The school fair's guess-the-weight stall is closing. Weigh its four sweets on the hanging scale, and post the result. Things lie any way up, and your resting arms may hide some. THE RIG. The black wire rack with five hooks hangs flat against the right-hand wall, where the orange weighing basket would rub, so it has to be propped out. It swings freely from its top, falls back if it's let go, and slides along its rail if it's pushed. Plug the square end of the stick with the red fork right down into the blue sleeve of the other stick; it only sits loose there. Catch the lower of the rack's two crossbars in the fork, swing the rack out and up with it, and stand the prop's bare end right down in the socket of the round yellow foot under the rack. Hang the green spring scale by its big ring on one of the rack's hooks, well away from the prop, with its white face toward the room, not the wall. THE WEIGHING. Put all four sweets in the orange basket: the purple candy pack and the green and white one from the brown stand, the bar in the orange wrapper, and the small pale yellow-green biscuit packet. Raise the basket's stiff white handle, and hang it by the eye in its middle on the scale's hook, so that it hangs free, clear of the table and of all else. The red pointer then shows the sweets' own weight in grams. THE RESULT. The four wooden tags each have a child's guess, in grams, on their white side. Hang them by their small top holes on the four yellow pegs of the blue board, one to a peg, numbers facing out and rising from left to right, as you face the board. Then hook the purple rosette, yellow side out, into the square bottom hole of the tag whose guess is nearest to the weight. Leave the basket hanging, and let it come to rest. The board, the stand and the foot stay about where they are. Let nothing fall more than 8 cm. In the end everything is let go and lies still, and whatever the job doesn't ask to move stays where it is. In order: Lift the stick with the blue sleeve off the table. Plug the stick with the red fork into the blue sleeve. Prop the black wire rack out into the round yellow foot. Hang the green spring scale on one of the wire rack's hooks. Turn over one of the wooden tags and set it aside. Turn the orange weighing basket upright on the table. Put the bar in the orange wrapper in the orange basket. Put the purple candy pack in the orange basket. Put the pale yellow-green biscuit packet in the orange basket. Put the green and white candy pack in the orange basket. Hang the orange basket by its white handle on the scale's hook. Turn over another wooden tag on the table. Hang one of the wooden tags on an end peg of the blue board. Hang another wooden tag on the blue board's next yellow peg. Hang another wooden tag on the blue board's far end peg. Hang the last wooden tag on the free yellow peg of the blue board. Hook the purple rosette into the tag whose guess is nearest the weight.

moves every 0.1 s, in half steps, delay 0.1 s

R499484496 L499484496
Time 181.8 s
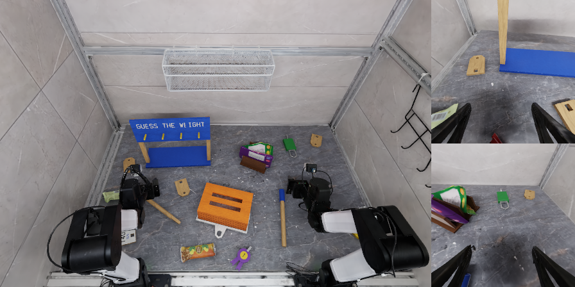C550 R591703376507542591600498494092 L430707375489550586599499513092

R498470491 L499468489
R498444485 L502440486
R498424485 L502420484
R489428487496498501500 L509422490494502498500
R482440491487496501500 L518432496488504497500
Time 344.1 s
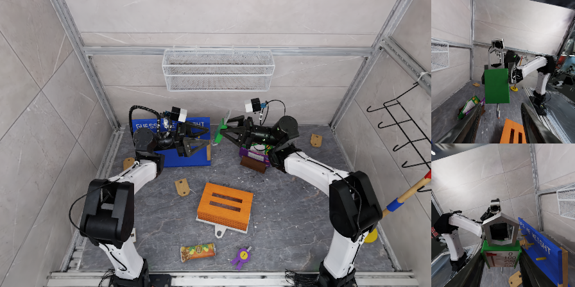C550 R506628378402481510504529596048 L498635371599487505503483401060

R522506597454540500490 L502524494489502503500
R530512599454542500490 L501520496491502502500
R536516598452542500490 L501514498493502502500
R541520596454544500490 L500504500
R544522592454544500490
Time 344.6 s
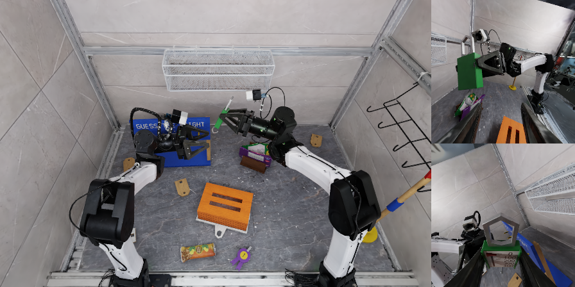C550 R508629395408487537526551582048 L498638370599488504501479402060

R548526585457544499490
R553526582459544499490
R559528575461544498490
R564528573461544498490
R568528565463546499490
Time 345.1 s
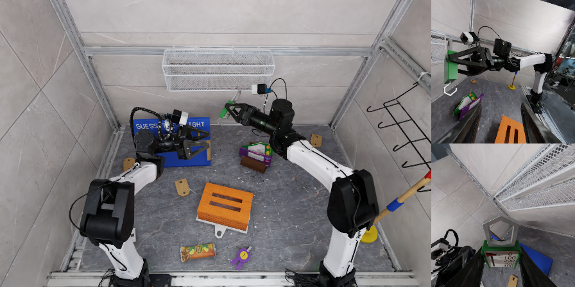C550 R516634409422501562546567557048 L498638370599488504501477403060

R569528562466546497490
R573530554466546497490
R576530549466546495490
R582530542468546496490
R585530537469546494490
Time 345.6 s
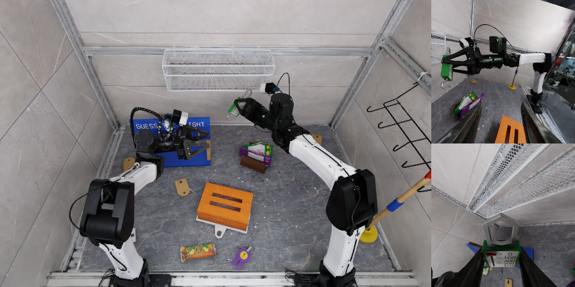C550 R527640419442520579562574527048 L498638370599488504501478403060

R589530530471548492490
R590528526472548490490
R593528516473548491490
R596526511474548489490
R600526504474548487490
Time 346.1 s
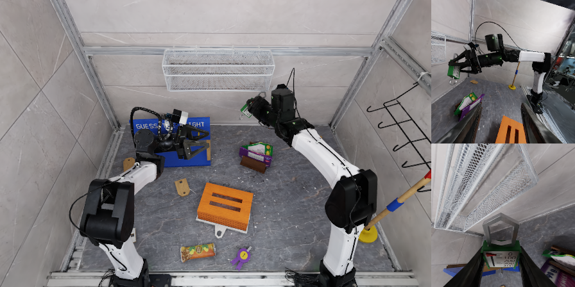C550 R541646423469538587571570495048 L498638370599488504501478402060

R602522498474548487490
R604518490477548486490
R605518484477550484490
R608516477478550482490
R609514473478550480490
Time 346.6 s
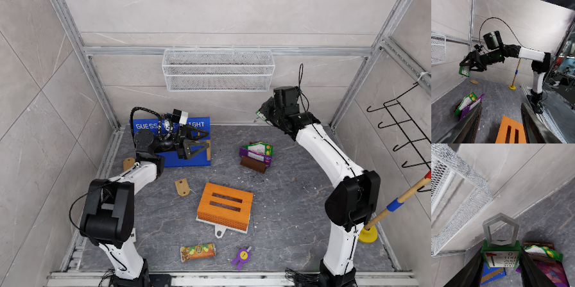C550 R558649421499553585573558465048 L498638370599488504501478402060

R611510465477550477490
R614506460478550475490
R612502451480548472490
R612500445481548470490
R586500455485536477490
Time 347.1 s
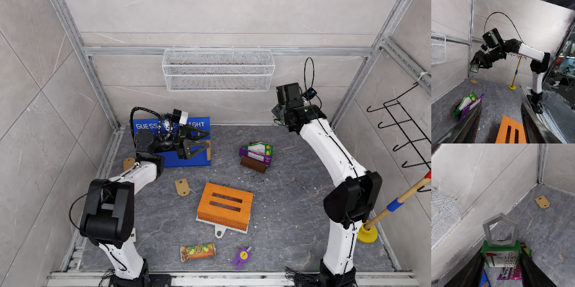C550 R575650415529560574569540440047 L498638370599488504501478402060

R585486452487536478490
R588482449488536474490
R576486456489532479490
R579484451488534474490
R583478443487534472490
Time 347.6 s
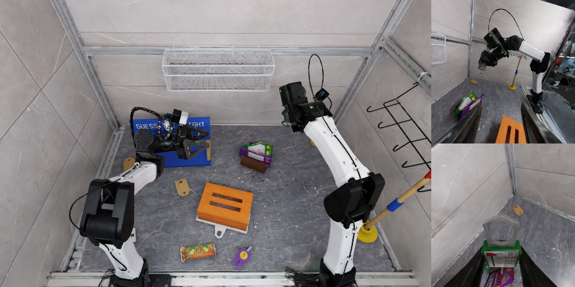C550 R586647408549559564562527427047 L498638370599488504501478402060

R573480449488530474490
R577474444487532470490
R578468438486534467490
R570474446487530470490
R575472441487528470490
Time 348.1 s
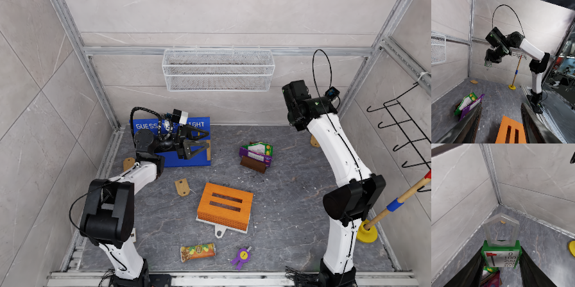C550 R597640400567553552554514417048 L498638370599488504501478402060

R577472442486526467490
R565474451489522472490
R567476460493518480490 L490502499
R564478467496512484490 L480502499
R565480472497510489490 L476504498
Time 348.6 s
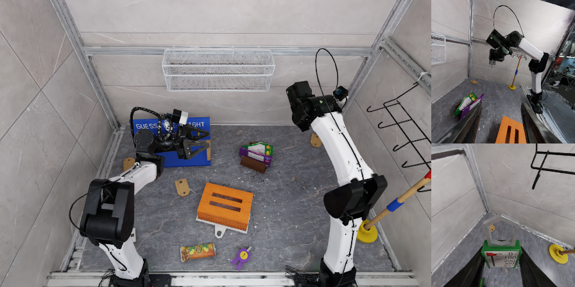C550 R606639395577547542547502412048 L498637370599488503501479402060

R552474475502508492490 L480506499
R541466478506506493490 L486508498
R537470479505504495490 L491508496
R537474479505504495490 L490508497
R539476479505504497490 L490510499
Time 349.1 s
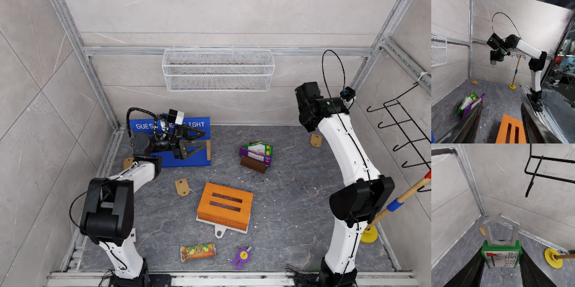C550 R612639394579546541546500411048 L495637370599488503501481402060

R538476481505504497490 L489510501
R534476482505504497490 L491512502494500500500
R529480483 L491512502494498500500
R524482481 L493510502494498500500
R520482480 L494510500494498498500
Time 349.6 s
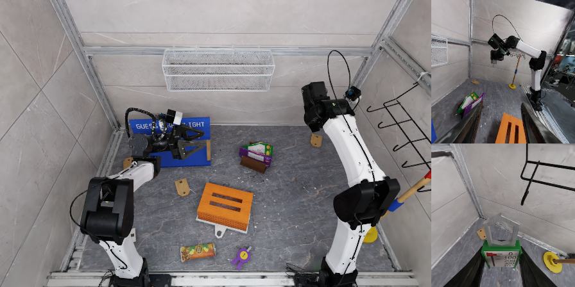C550 R616639394580545540545499411048 L494637370599488503501481402060

R516480479 L496510501494500498500
R513480481506502502490 L496510501494500500500
R514480479506502502490 L497512503494500500500
R514480479 L498510501
R513482483 L500508500
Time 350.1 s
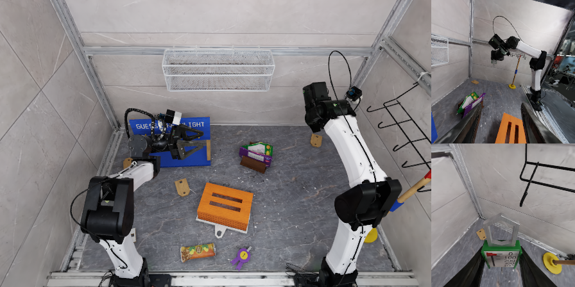C550 R617638393580544540545499411048 L493637370599488503501480402060

R506488491 L500506500
hold
R499510504
R499510504
R497508503
